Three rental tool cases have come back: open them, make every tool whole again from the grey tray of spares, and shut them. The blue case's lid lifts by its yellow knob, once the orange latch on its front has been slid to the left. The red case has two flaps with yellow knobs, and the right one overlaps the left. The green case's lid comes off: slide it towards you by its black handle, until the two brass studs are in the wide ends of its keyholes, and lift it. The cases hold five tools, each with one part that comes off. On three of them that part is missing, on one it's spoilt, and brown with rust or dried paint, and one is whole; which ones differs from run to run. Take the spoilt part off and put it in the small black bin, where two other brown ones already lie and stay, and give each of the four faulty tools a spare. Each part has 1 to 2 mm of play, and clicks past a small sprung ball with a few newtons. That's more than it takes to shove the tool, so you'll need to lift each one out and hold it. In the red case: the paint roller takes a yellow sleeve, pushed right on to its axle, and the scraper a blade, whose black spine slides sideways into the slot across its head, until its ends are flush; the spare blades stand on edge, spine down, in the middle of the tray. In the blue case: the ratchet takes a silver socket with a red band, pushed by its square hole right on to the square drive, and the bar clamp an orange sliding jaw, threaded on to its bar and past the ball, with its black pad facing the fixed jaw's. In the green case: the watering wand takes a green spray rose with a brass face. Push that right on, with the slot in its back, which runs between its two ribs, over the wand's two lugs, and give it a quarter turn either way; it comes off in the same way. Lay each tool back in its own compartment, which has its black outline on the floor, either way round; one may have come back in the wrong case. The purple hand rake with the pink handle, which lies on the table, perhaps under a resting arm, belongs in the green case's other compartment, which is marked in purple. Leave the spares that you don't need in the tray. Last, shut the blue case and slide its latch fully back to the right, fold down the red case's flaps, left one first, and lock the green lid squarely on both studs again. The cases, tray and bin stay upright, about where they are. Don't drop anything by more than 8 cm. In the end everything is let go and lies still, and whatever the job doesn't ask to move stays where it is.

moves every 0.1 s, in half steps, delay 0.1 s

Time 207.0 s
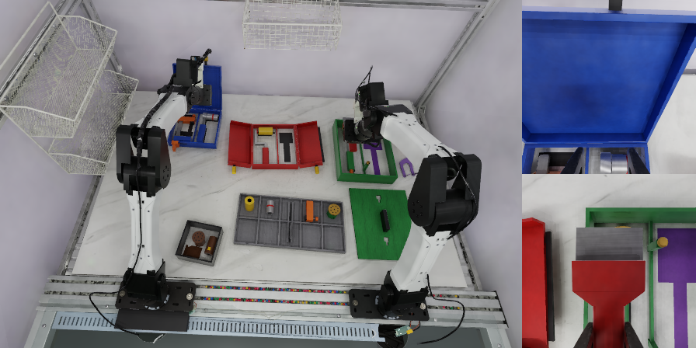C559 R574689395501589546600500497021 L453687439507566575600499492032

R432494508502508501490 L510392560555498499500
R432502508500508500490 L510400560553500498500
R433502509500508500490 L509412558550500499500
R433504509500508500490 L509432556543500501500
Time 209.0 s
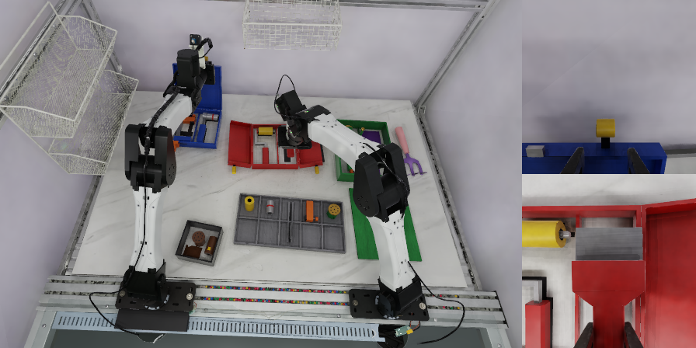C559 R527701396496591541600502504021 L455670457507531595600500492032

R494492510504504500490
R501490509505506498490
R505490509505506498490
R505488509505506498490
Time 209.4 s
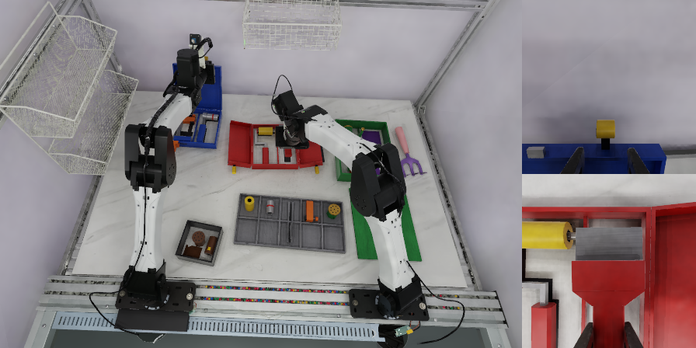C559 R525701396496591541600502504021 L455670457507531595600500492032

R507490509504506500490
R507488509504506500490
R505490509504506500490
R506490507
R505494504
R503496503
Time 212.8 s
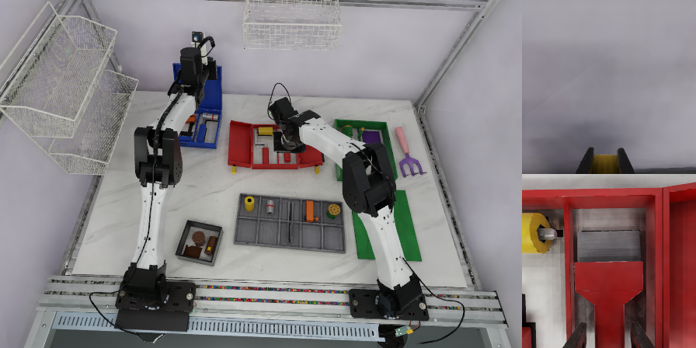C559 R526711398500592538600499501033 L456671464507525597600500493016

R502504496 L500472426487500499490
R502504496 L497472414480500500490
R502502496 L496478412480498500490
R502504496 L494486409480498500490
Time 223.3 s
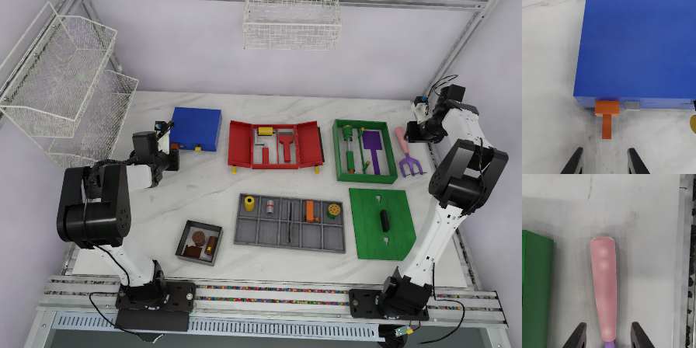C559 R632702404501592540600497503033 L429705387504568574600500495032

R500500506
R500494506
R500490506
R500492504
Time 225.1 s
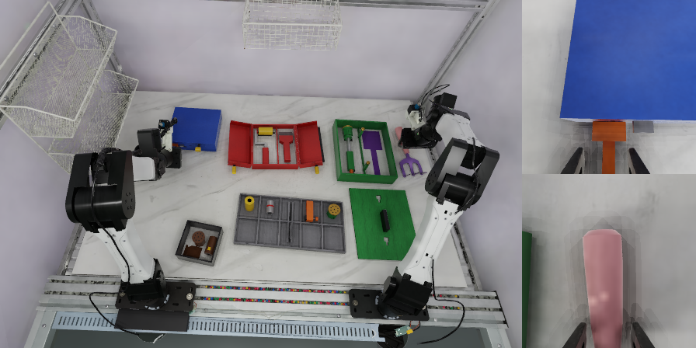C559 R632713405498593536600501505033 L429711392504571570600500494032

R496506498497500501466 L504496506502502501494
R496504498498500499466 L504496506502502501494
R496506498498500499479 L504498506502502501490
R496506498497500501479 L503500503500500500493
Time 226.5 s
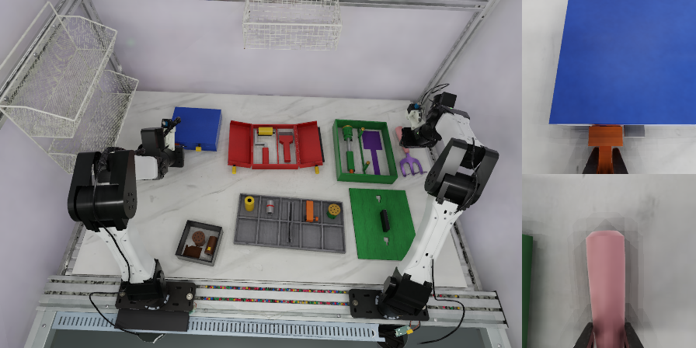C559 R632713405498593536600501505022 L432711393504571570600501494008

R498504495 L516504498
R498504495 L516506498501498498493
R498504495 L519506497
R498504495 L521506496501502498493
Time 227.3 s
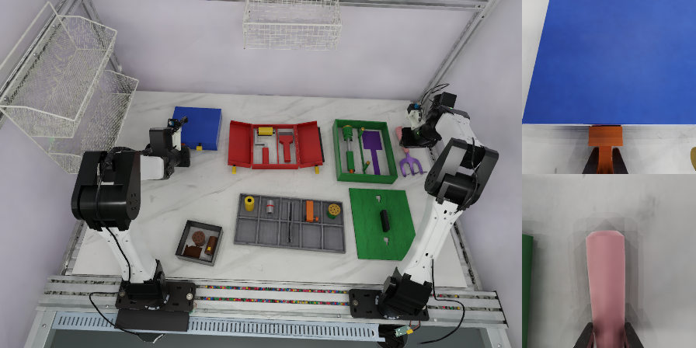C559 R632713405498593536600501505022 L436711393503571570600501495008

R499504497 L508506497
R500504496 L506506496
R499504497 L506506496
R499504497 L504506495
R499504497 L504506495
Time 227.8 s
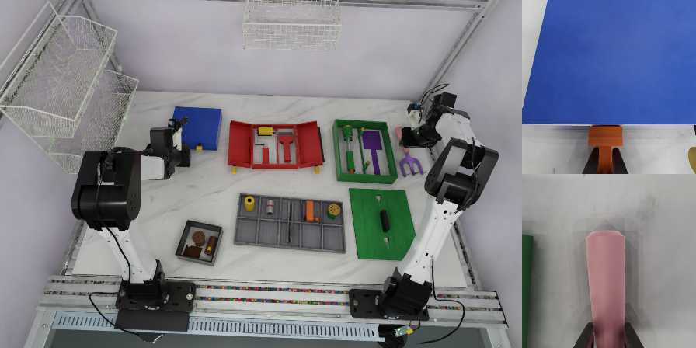C559 R632713405498593536600501505022 L436711393503571570600501495008

R499504497 L504506495
R499504497 L504506495
R499504497 L503506497
R499504497 L502506496
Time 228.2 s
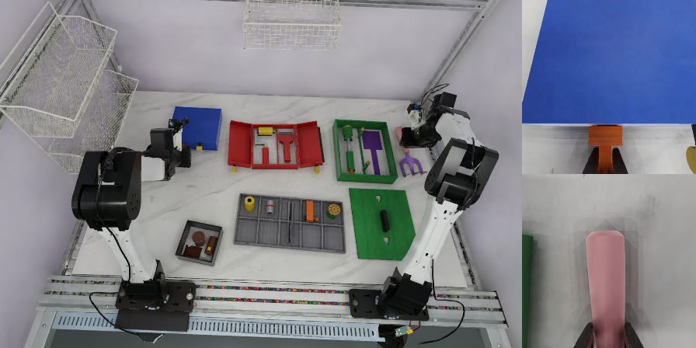C559 R632713405498593536600501505022 L436711393503570571600501495008

L502506496
L502506496
L502506496
L502504496
L502504496
L502504496
L507504499
L511504500498498499493
L511504500
L509504499
L507504499
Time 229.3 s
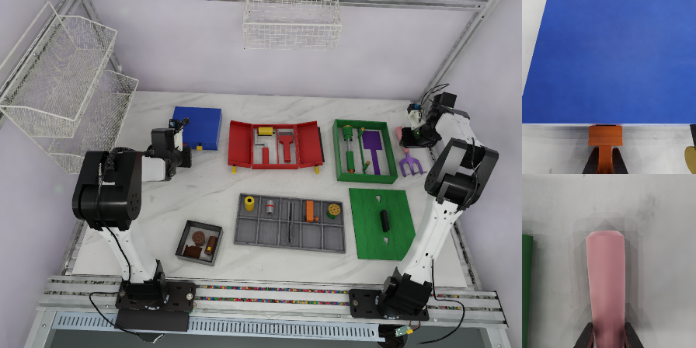C559 R632713405498593536600501505022 L437711393503570571600501495008

L506504500
L507504499
L507504499
L506504500
L506504500
L504504500
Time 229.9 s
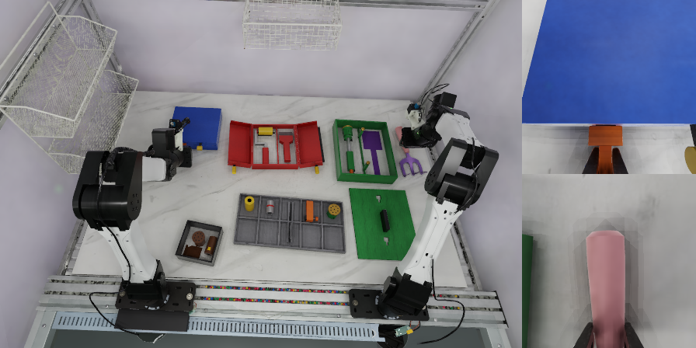C559 R632713405498593536600501505022 L437711393502570572600501496008

L504504500
L504504500
L504504500
L504504500
R499484497503500499490 L504504500498502499525
R499466497505500498490 L504504500498502499525
R501436498510500496490 L503490488500500500519
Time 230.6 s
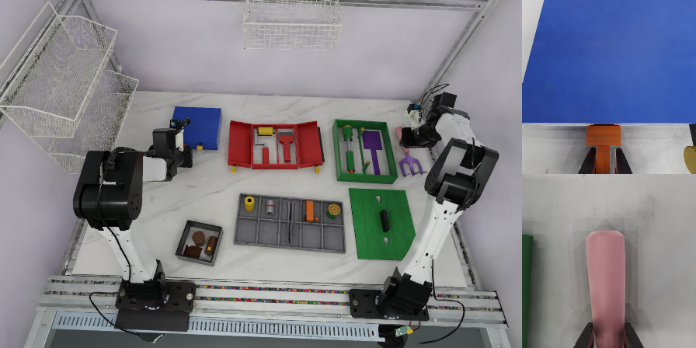C559 R632713405498593536600500505022 L438712393504571571600500495022

R500406500516500494490 L485464479506496500500
R503400503516500494490 L481456479508496501500
R501382509518504492490 L489436465506492500500
R500366515522508490490 L498418458506488500500
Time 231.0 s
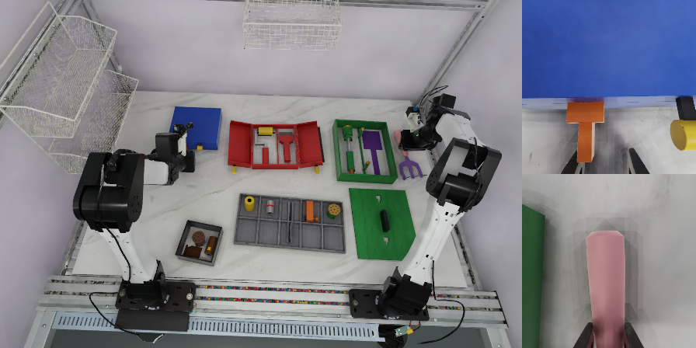C559 R629712401496595532600502505022 L440713389505572569600499494031

R478342521526518489490 L522404457513482501500
R485354526527516487490 L516426472512484503500
R468350530529522488490 L524434480513480501500
R458374534532522491490 L523456475510478502500
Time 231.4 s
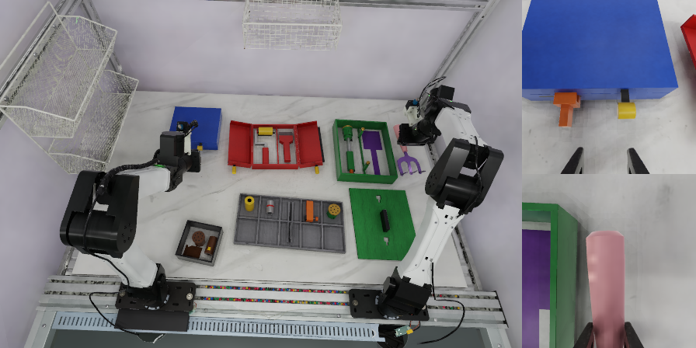C559 R624702400499595532600501501022 L448702384506569572600498494031

R445390533534522492490 L533458466510478502500
R443398537536520491490 L539456469514482502500
R450418538535514493490 L530462474514482502500
R459438537535510493490 L524466478514480502500
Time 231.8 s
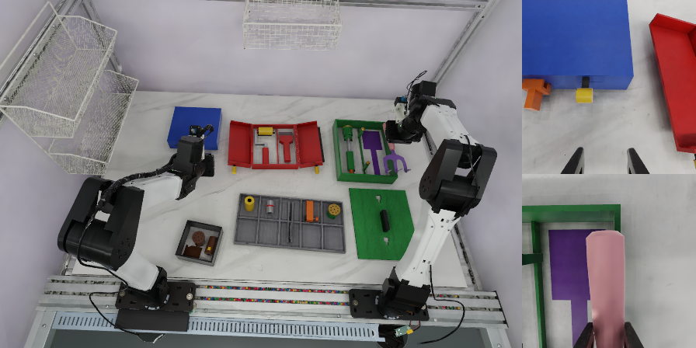C559 R610699399501595532600500495022 L459700379505568574600497496031

R464454530532506496490 L528468479515482500500
R477450536532504496490 L518464488515482500500
R493430547535504495490 L522468488516484498500
R506418552535506495490 L531470489519484497500
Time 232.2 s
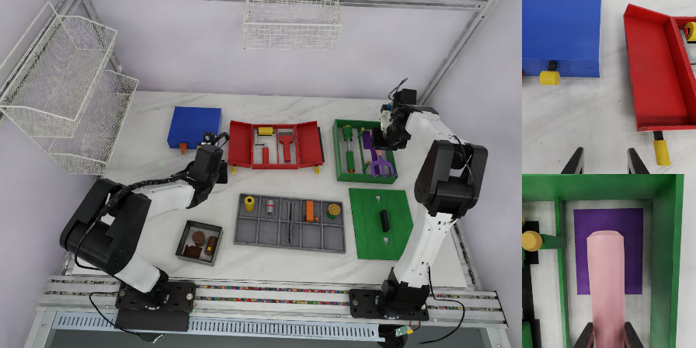C559 R602705396502595530600500495022 L468700374504567575600497497031

R514414556536506496490 L538474487519486495500
R515414554535504495490 L532486490516488498500
R513414553535502495490 L513500495511488500500
R513414553535502495490 L501506498507488503500
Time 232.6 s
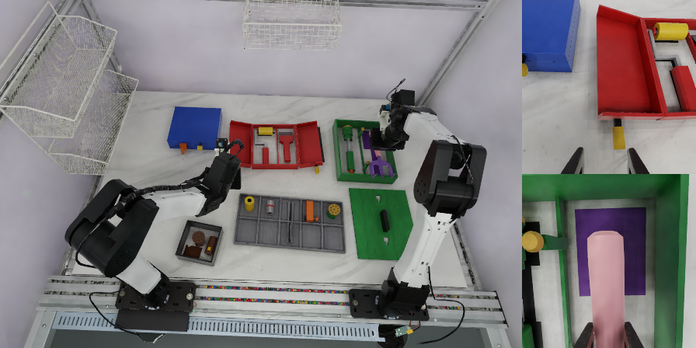C559 R602705396502595531600500493022 L479700370507563577600495495031

R512418548532502496490 L496504500507490503500
R510434539525502497490 L495498502510492502500
R508458527516502498490 L494494504510492502500
R506484516507502499490 L491492505508492501500
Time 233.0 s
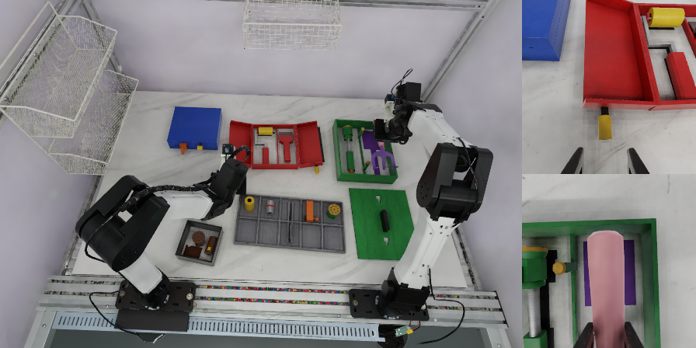C559 R603696401504590543600499493022 L482704367507564576600496495031

R505502504 L491490507508492501500
R503506497 L491492507507492503500
R501506498 L492492508507492503500
R501506498 L489492506507492503500
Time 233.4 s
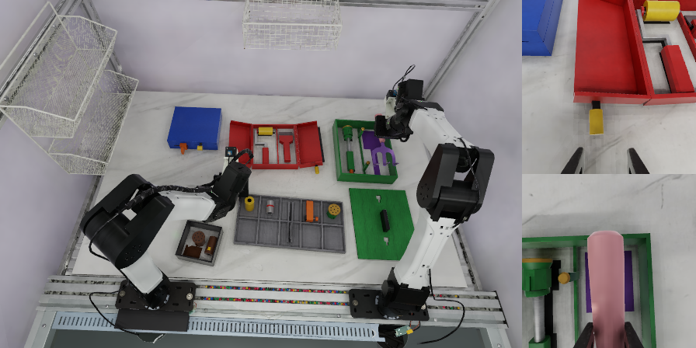C559 R603694403504589545600499492022 L483705367508564576600496494031

R501506498 L485484511510492502500
R500508496 L481480514510490502500
R500510496 L479482513510490502500
R500510496 L479482513507490503500
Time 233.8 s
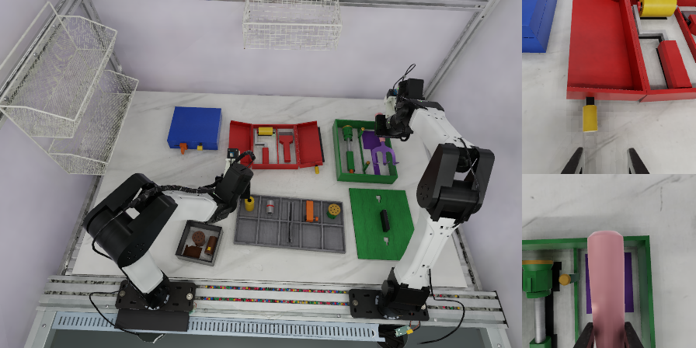C559 R603693403505589546600499492022 L485706366508564576600496493031

R500510496 L479482513507490503500
R498510495 L481484509507492503500
R500510496 L488486508506494500500
R499508497 L493488506
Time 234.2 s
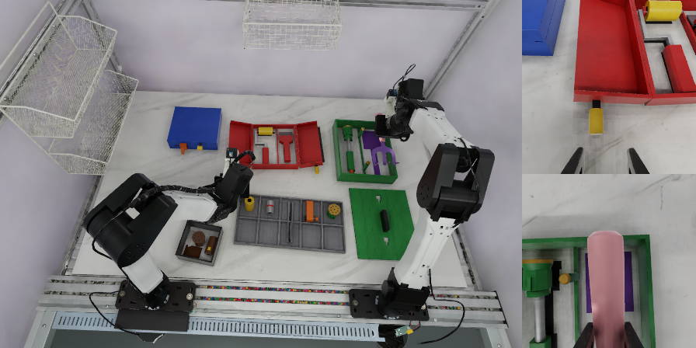C559 R603693403504589545600499492022 L483706367505563577600497495031

R499508497 L497490503
R499508497 L497492501
R501508498 L499492502
R501506498 L499494502
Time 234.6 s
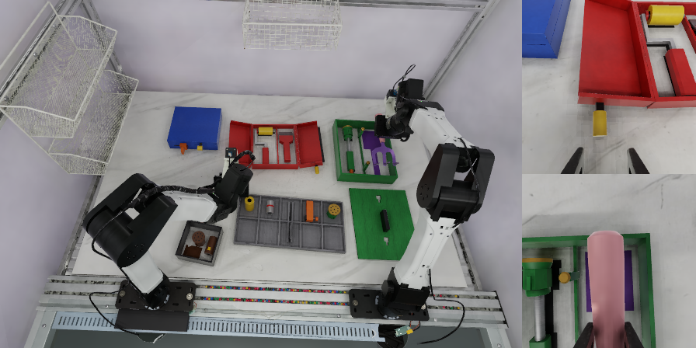C559 R603693403504589545600499492022 L483705367504562578600498496031

R500506500 L499496502
R500506500
R500506500
hold
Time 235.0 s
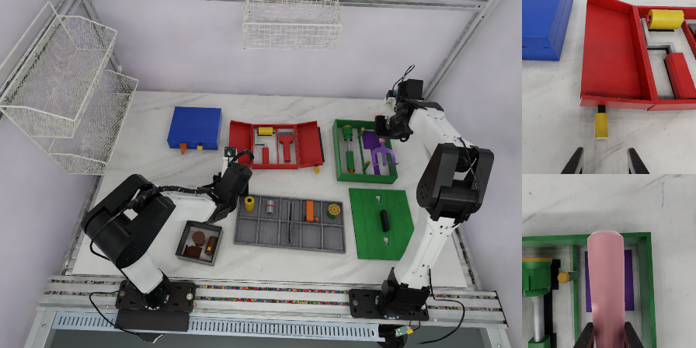C559 R603694403504589545600499492022 L483704367504561579600497497031

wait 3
R500520500497500501490 L497510512497498501500
R502544501491500501490 L493518523497496503500
R502564501488500502490 L493526532494494504500
R502572501486500503490 L500534537493494506500
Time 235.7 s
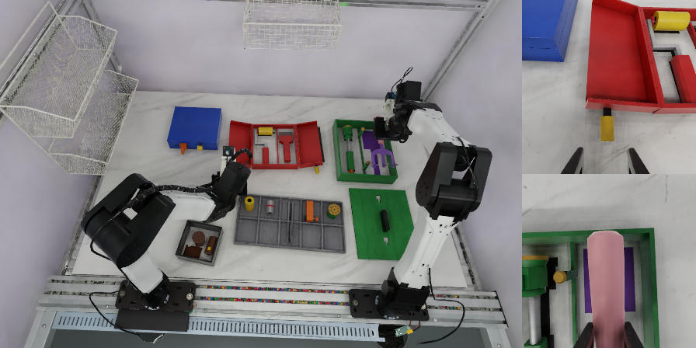C559 R603698402504591542600499492022 L481705369502562579600497499031

R501558503490500502490 L506530533493496506500
R501544507493500501490 L507526529494498504500
R502526510 L505518519
R502516512500500500490 L504516512
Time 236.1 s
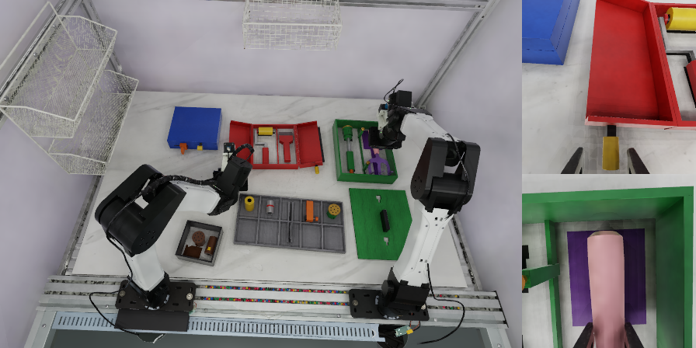C559 R603709401504594534600499492022 L481708373499563578600499502031

R501510507 L506514507
R500510504 L507514505
R501510503 L507514505
R499510502 L507516505
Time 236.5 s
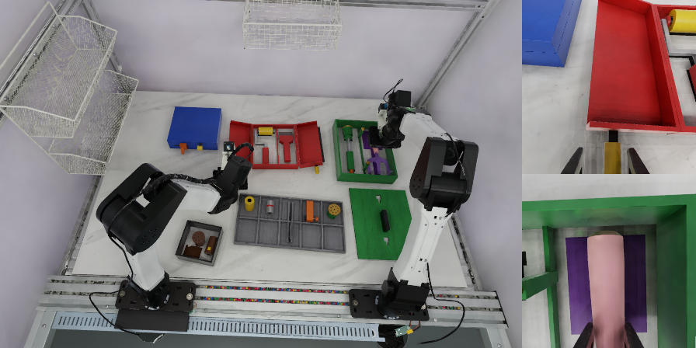C559 R603710402504594535600499492022 L480708374499563578600499503031

R499510502499500502514 L506514502497502503493
R500510500499500502513 L503512499497502503493
R500508500497500501511 L503506499497500501471
L502502501499500502475
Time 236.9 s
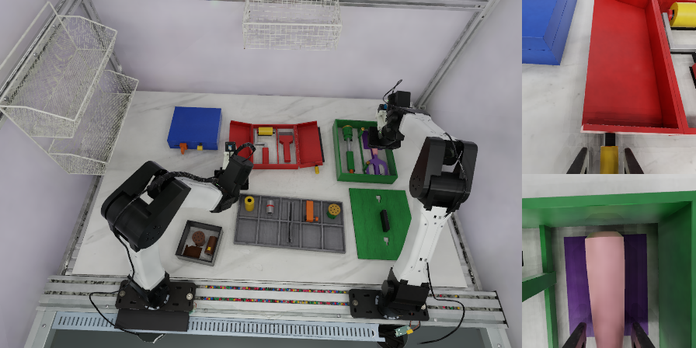C559 R603711402503594534600499492034 L481710374499564577600500502019

L498502499499500502489
R500496500 L500500500500500500489
L500500500500498500489
L499490491495500502490
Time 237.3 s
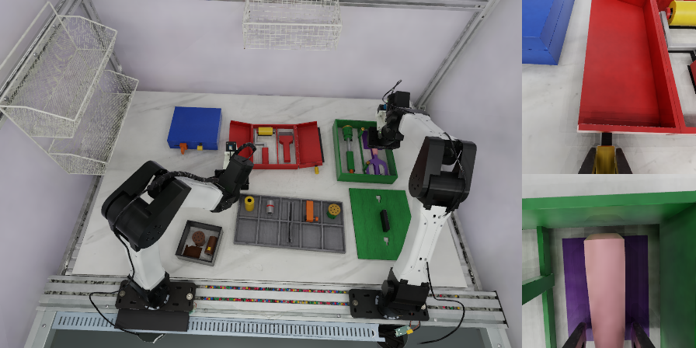C559 R603711403503594534600499492034 L481710374499564576600500501012

L499478482491500507490
L506458485493498506490
L511440489497494501490
L525434493501492498490
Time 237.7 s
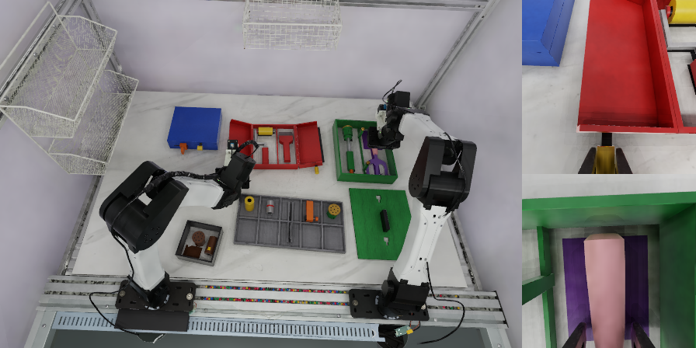C559 R603711403503594534600499492034 L482707374497567574600504501013

L539434495504492495490
L553442498505494493490
L564446503506496490490
L575458507508498486490
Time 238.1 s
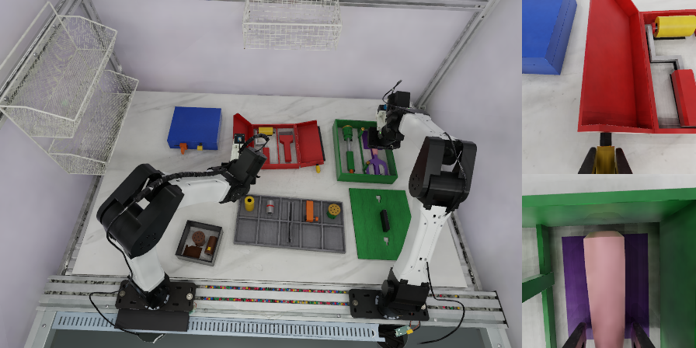C559 R603711402503594533600499492034 L486700374493567574600507503013

L583472509511498485490
L580496511510498487490
L572512510506498490490
L556526512505498493490
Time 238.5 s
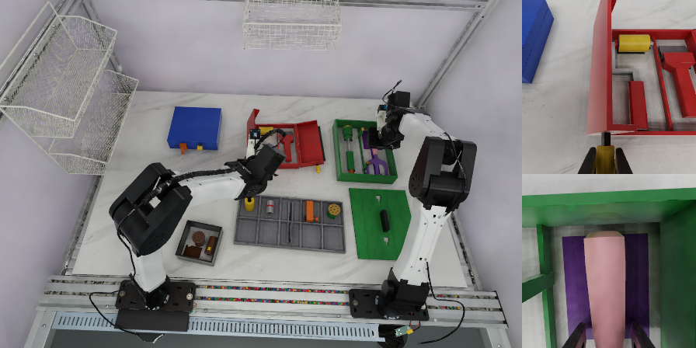C559 R603711402503594533600499492034 L500696375498565576600501502013

L544528509504498495490
L531526509506498496490
L519522506505498498490
L511518505504498500490
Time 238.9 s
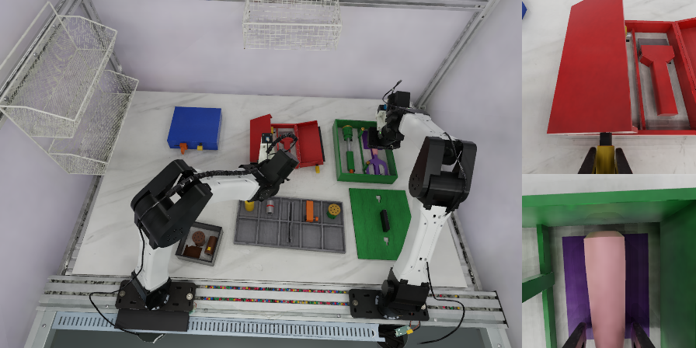C559 R603711402503594533600499492034 L508701375500565576600498501013

L507514505
L503512503503498503490
L503512503
L501514503501498503490
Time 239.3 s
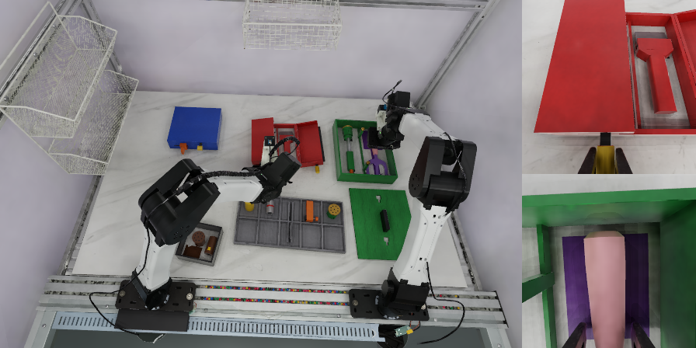C559 R603711402503594533600499492034 L510704375501565576600498501013

L502514501501500503490
L502510501
L499506502
hold
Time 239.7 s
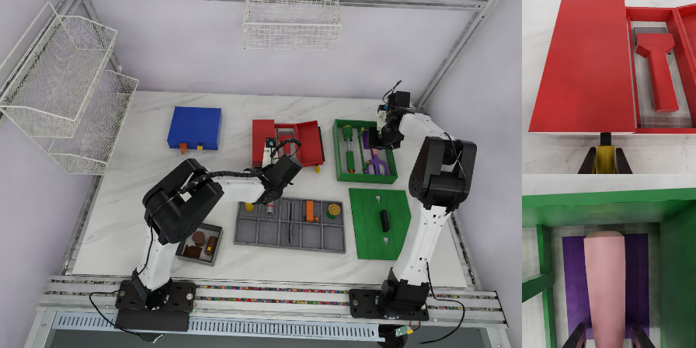C559 R603711402503594533600499492034 L510706375500565576600499501013

hold
hold
R500476500505500498500 L497502501501500503520
R500456500510500498500 L497502501501500503520
R500426500516500498500 L499490491502502501517
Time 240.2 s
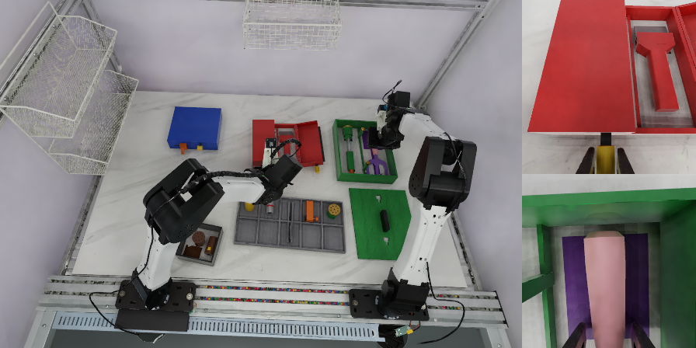C559 R603711402503594533600499492034 L510706375500565576600499500015

R500400500520500498500 L500480478
R501400498521500496500 L499474471503504497500
R500418485519498497500 L499464450502500501500
R499444471514498497500 L504450428502496501500
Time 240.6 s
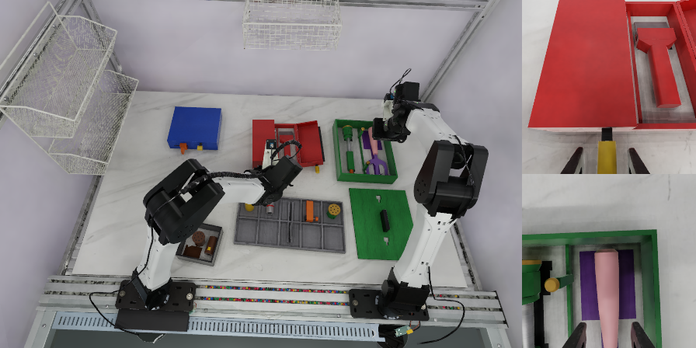C559 R603697404504590543600499492034 L510707373500565576600501499032

R497472445508496497500 L529446436502496501500
R497484429506496496500 L541456448
R495486418506494496500 L549464466
R496484446508494497500 L530478480500494500500
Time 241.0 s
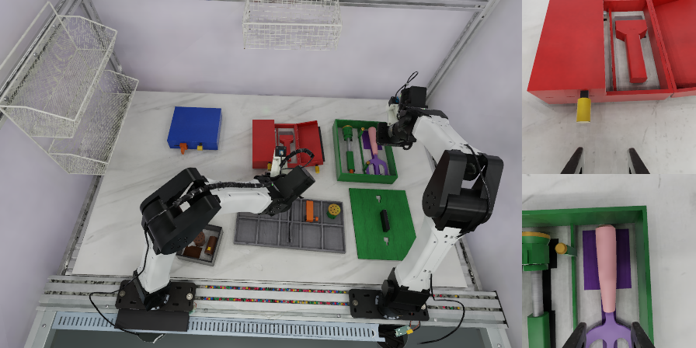C559 R603694393505590544600499492034 L517700365501565576600501497032

R497484451508494497500 L527502487498494504500
R494490446508494497500 L529520493495496507500
R492500421501496498500 L546520498495496507500
R492494436 L540512497
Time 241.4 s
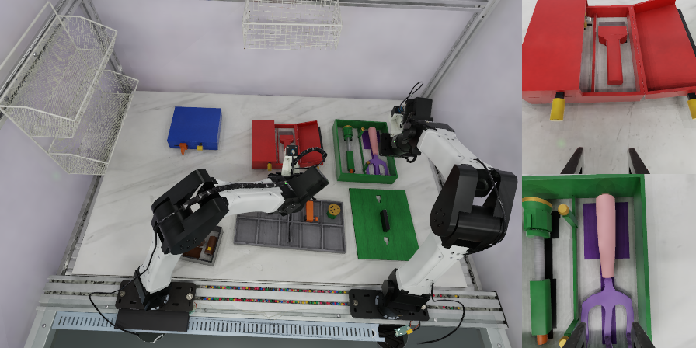C559 R602692382505590544600498493034 L524699364501565576600501498032

R493490439505496498500 L544510499
R492498430503494497500 L546514504498496506500
R492506410501494498500 L556520510498496506500
R495500439502494496500 L538518503498498506500
